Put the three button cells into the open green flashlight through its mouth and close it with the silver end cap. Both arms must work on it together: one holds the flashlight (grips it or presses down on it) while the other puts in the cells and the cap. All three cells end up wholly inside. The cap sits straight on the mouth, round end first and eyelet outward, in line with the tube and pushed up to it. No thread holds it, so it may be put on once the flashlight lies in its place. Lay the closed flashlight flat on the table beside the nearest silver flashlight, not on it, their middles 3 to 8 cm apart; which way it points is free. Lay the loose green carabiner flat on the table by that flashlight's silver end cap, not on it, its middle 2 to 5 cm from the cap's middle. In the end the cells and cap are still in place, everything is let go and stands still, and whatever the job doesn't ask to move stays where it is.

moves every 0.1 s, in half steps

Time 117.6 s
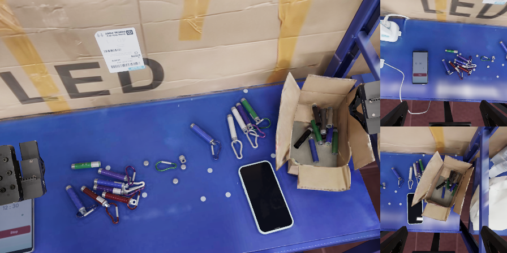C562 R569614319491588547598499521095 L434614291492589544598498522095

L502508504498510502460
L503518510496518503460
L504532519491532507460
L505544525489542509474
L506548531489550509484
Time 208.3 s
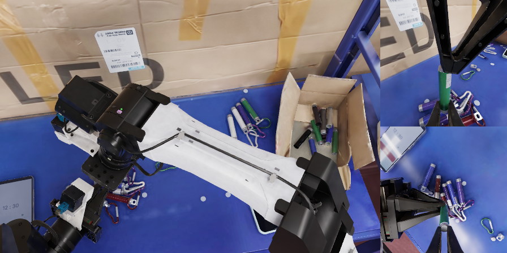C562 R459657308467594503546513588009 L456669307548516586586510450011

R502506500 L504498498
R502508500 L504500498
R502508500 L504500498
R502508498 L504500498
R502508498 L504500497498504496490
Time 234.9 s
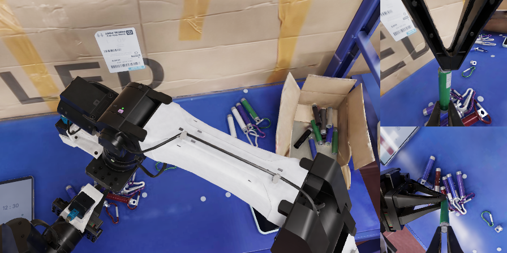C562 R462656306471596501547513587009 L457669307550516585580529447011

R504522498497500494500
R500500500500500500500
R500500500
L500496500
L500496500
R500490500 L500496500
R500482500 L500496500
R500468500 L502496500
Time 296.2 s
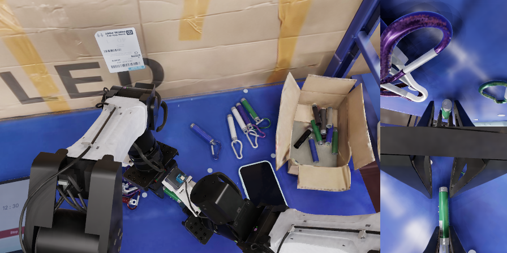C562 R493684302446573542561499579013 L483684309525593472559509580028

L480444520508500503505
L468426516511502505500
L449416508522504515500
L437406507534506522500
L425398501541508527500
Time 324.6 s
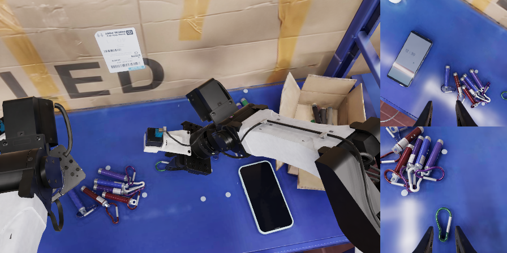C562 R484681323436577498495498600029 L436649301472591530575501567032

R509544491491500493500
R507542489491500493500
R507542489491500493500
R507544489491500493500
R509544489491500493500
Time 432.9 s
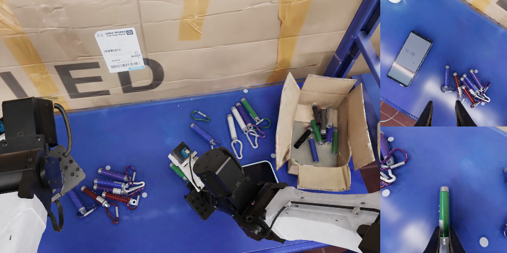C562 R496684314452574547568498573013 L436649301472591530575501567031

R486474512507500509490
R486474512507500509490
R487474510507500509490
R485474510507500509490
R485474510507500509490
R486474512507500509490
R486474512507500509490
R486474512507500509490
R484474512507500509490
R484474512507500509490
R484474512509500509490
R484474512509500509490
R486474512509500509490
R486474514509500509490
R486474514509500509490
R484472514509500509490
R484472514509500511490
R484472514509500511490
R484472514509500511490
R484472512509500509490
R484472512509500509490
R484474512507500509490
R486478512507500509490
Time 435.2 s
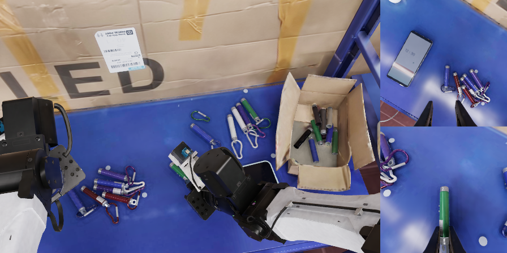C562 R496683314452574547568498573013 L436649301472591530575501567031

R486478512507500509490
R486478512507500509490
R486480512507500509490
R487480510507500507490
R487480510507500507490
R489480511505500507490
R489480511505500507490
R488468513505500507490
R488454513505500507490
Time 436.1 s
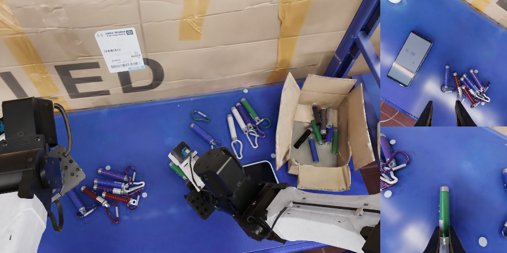C562 R496682314452574547568498573013 L436649301472591530575501567031

R490432517505500507490
R487414523507500507490
R493416539507510509490
R504432549507520507490
R517460562503534504490
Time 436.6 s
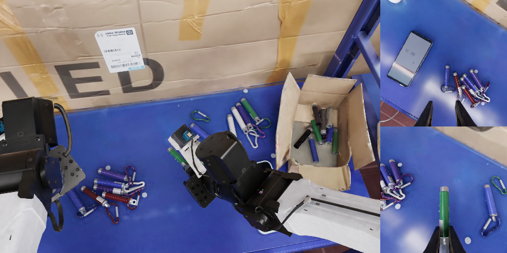C562 R496671318451571550571499570013 L436649301472591530575501567031

R525474574503544506490
R528478588505552509490
R531484594507556509490
R533490597507558507490
R533488597507560507490
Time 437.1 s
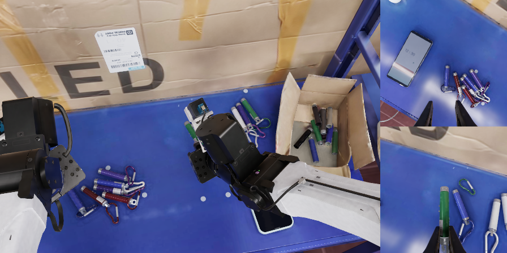C562 R502670331466570563588500547013 L436649301472591530575501567031

R532484599509560509490
R533484595509560509490
R526488570507546507490
R523496563507540505490
R521502557505534505490
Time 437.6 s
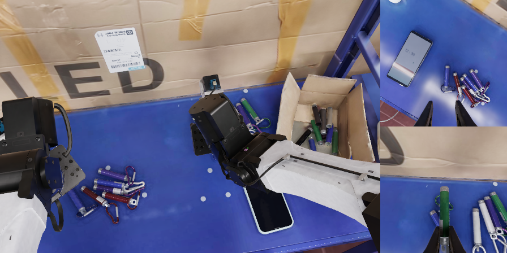C562 R507669344482568572598503521013 L436649301472591530575501567031

R518504553506530503490
R514508548506522503490
R509508541506514501490
R503508541506510501490
R501504540508508503490
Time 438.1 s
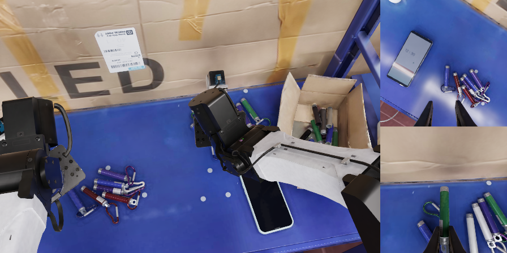C562 R510673349489569572599502513013 L436649301472591530575501567031

R496496536510506503490
R494494536510506503490
R492496535510504503490
R493500537510504503490
R496502536510504503490
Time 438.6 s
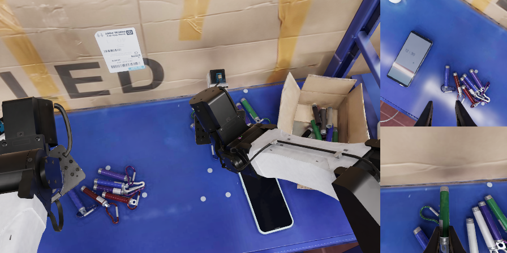C562 R510675351490568572599503511013 L436649301472591530575501567031

R494496532508504503490
R491492527508502503490
R489490525508502503490
R491490525508502503490
R491492523508502503490
R491492523508502503490
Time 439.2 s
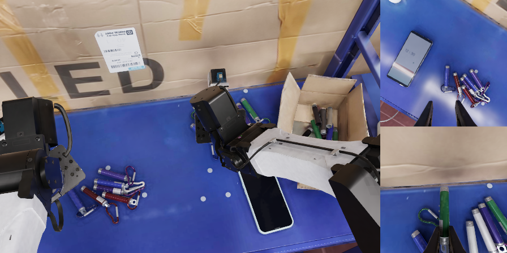C562 R510675352490568573599503511013 L436649301472591530575501567031

R491492523508502503490
R491492523508502503490
R491492523506502501490
R494494519506502501490
R496492516
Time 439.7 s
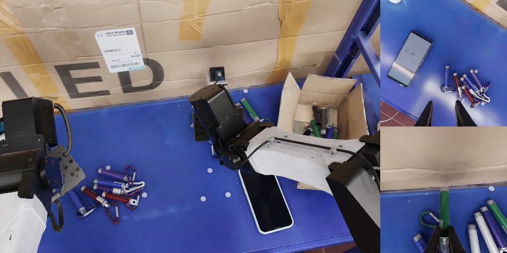C562 R509675353490567573599504511013 L436649301472591530575501567031

R498494514
R498496514
R498496514
R498496514
R498494514
R498496514
R499496512
R499494512
R499494512
R499494510
R499494510
R499494510
R499494510
R499494510
R499494510
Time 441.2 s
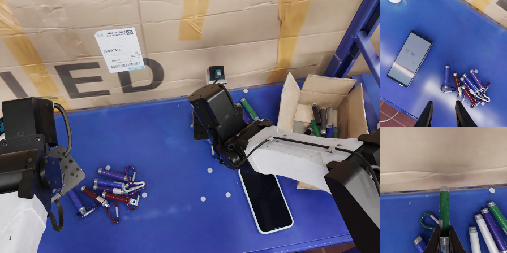C562 R509674354489566574599504511013 L436649301472591530575501567031

R501496508
R502498504
hold
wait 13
R504504500498502500490
R508508501496506500490
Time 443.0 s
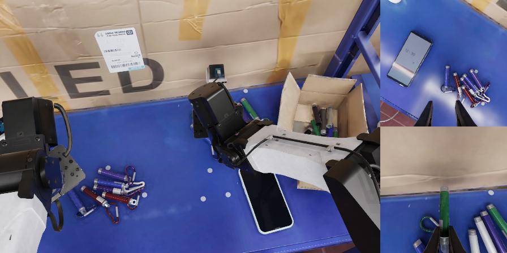C562 R509674355490566575599503510013 L436649301472591530575501567031

R512512501494510501490
R514518498492512501490
R517520494490512501490
R519524492488514499490
R519522492488514499490
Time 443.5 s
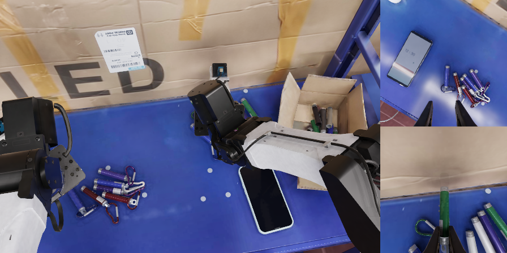C562 R511676356494567574600504504013 L436649301472591530575501567031

R515518492490512499490
R513514490492508499490
R509512489494506499490
R507510491494504499490
R507510493494504499490
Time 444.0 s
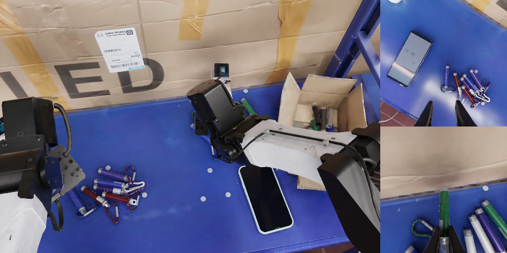C562 R512676356496569573600504501013 L436649301472591530575501567031

R507510493494504499490
R507510493
R507510491
R507510491
R505510491
R507510491
R507510491
R505510491
R505510491
R505508491
R505508491
R505508493
R505508493
R505508493
R505508493
R505508493
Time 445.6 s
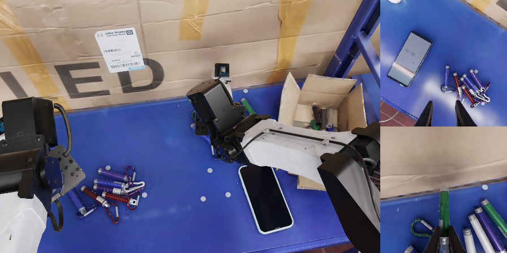C562 R512677356497569572600504500013 L436649301472591530575501567031

R505508493
R503506494
R502504496
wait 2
R502508496
R502514496498500498490
R502514496
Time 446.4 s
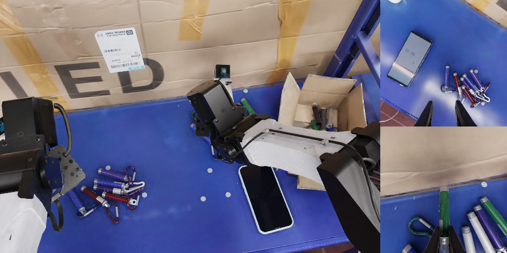C562 R512678355498570571600504499013 L436649301472591530575501567031

R502518496496500498490
R502518496
R502516496
R502518496496498498490
R503520494
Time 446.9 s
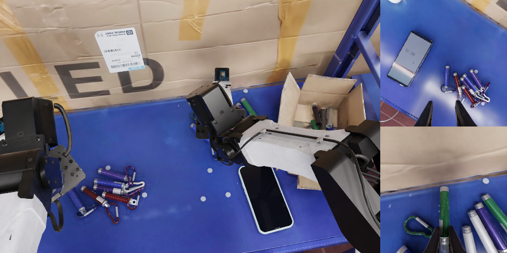C562 R513681355499572570600502499013 L436649301472591530575501567031

R502516496
R503516494496498498490
R503516494
R503518494
R503518494496498498490
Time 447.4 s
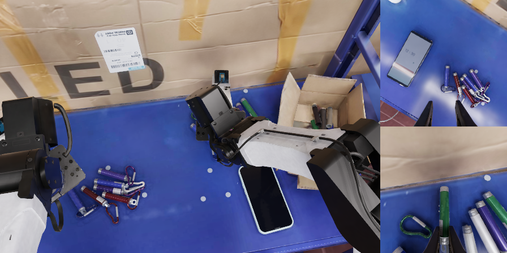C562 R513683355500573569600501499013 L436649301472591530575501567031

R503518494
R503518494
R503518494496498498490
R503518494
R503520494
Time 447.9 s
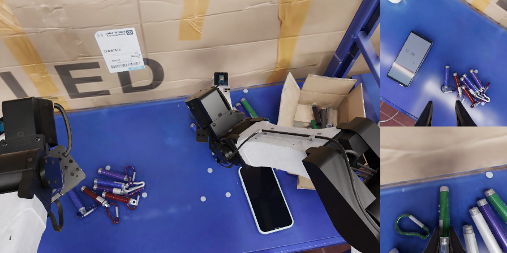C562 R513684354500573568600500499013 L436649301472591530575501567031

R500500500500500500490
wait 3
R500504498
R500506498
R500506498
R500506498
R500506498
R500506498
R500506498
R500506498
R500506498
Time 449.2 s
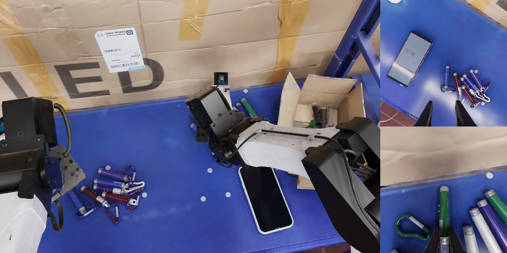C562 R513684355500573568600500499013 L436649301472591530575501567031

R500506498
R502506496
R500506496
R502506496
R502506496
R502506496
R502506496
R502506496
R503506494
R502506496
R502506496
R502506496
R502506496
R503506494
R501506494
R502506496
R502506496
R502506496
R500506496
R502506496
R502506496
R500504496
R501506494496500498509
R502506496
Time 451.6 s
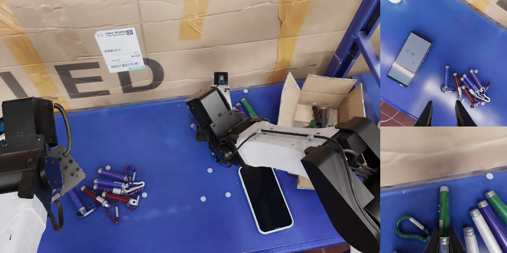C562 R513684355500573569600500499013 L436649301472591530575501567031

R502506496
R501506494
R500506496
R500506496
R500506496
R501506494
R501504494
R500506496
R500506496
R500506496
R501506494
R501504494
R503506494
R500504496
R501504494
R501504494
R501506494
R501504494
R500504496
R501506494
R503506494
R500504496
R500504496
R503506494
R501506494
R501504494
R503506494
R500504496
R500504496
R501504494
R500504496
R500504496
R503506494498498500514
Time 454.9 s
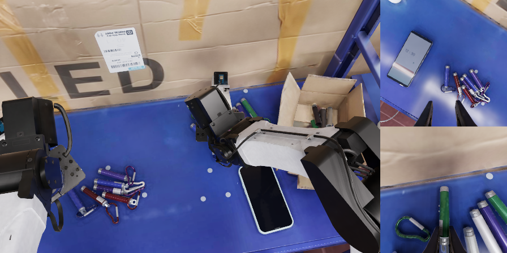C562 R513684355501573568600500499016 L436649301472591530575501567031

R501504494498498500514
R501506494498498500509
R499506494
R499506494
R499506494
R499506494
R499506494
R499506494
R499506494
R499506494
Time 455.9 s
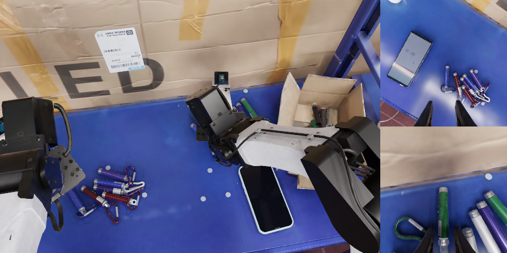C562 R513684355501573569600500498027 L436649301472591530575501567031

R501504494
R503504494
R503504494
R500502496
R500498498500500500500
R500494502
R498492504502500502500
R498492504
R496492503
R496492503
R496492503
R496492503
R496492503
R498492504
R498492504
R498492504
R496492502
R496492502
R496492502
R498492504
R498492504
R498492504
R496492502
R496492502
R496492502
R498492504
R498492504
R498492504
R498492504
R498492502
R498492502
R498492502
R495490505
R495486507504500502500
R493484509506500503500
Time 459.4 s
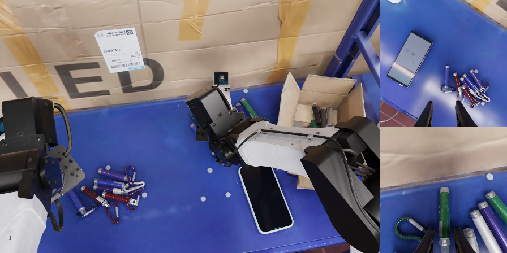C562 R513684355500573569600501499027 L436649301472591530575501567031

R493480511507500505500
R493480511507500505500
R495480511508500503500
R495482509508502503500
R497482510508502503500
R499482512508502503500
R499482512508502503500
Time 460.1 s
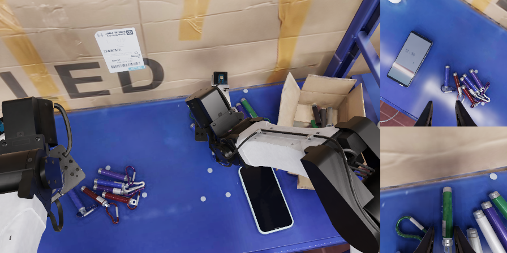C562 R512685355498573569600503500027 L436649301472591530575501567031

R499480512508502501500
R499482510508502501500
R499482510508502501500
R499482512508502501500
R499480512508502501500
R501480512508502501500
R499482510508502501500
R499482512508502501500
R499482510508502501500
R501482512508502501500
R499482512508502501500
R499480512508502501500
R499480510508502501500
R499482512508502501500
R501482512508502501500
R501482512508502501500
R499482510508502501500
R499482510508502501500
R499482510508502501500
R503478512508504501500
R505478513508504501500
R506476515508504501500
R506474515508504501500
R506474515508504501500
R504474515508504501500
R506474515508504501500
R506474515508504501500
R506474515508504501500
R506474515508504501500
R504474515508504501500
R504474515508504501500
R501474512508504501500
R499474510508502501500
R499474510508502501500
R499474512508502501500
R499474510508502501500
R499474510508502501500
R499474512508502501500
R499474510508502501500
R499474510508502501500
R499474510508502501500
R499474510508502501500
R499474512508502501500
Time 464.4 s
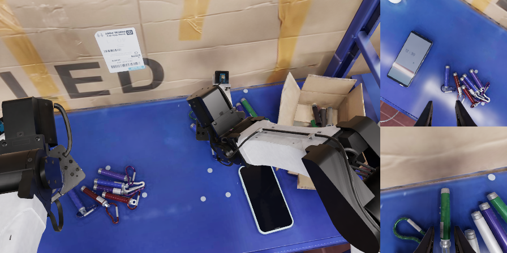C562 R513684356499573569600503499027 L436649301472591530575501567031

R499476510508502501500
R499478510508502501500
R499482510506502501500
R499484510506502501500
R499484510506502501500
R499474510508502503500
R499466512510502503500
R497458512511502505500
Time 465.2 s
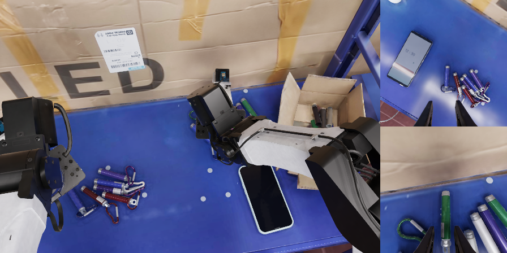C562 R513682356498572570600504499027 L436649301472591530575501567031

R497456512511502505500
R497458512511504505500
R499460512511504505500
R499468510510504503500
R499476510508502503500
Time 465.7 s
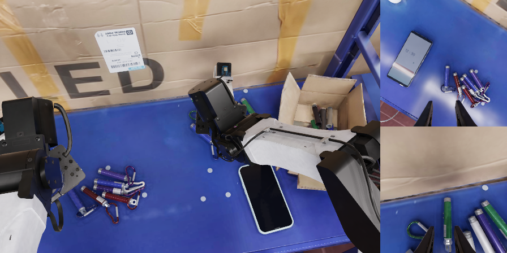C562 R512677357496569572600506499027 L436649301472591530575501567031

R499482508506502503500
R499484508506502501500
R499484508506502501500
R499486508506502501500
R499484508506502501500
R499484508506502501500
R499484508506502501500
R499484508506502501500
R499484508506502501500
R497486508
R497486506
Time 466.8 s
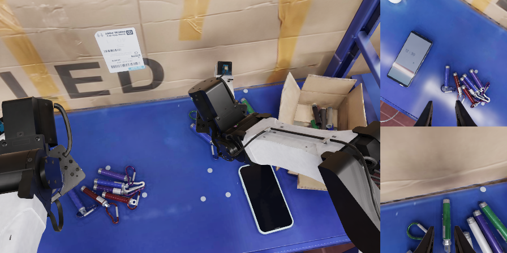C562 R513676357497568573600506499027 L436649301472591530575501567031

R495490505
R496492503
R496494503
R496494503
R496494503
R496494503
R496494503
R496496503
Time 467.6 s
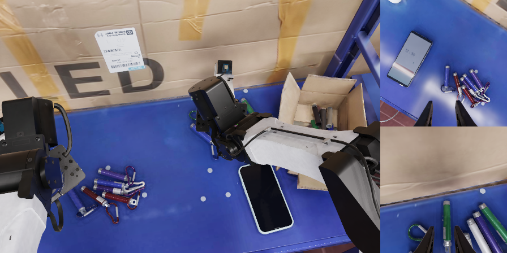C562 R513675358497567574600506498027 L436649301472591530575501567031

R498496502
hold
hold
hold
hold
R500502496498492496481
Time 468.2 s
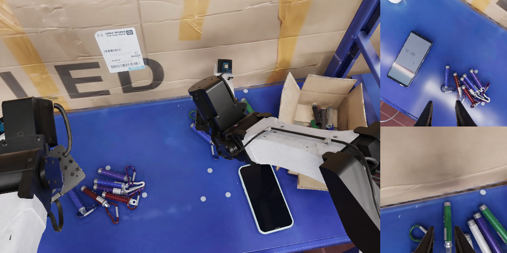C562 R512675358497567574600506499022 L436649301472591530575501567031

R499502494497482492481
R499502490494470485491
R500506486490460481500
R502514480487452476500
R501524472483448474500
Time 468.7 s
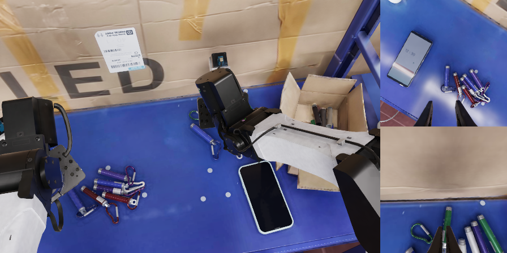C562 R512670359490567574599498516007 L436649301472591530575501567031

R502532466481444470500
R501536462480444469500
R501536460480442469500
R501534460480442469500
R501530462479442471500
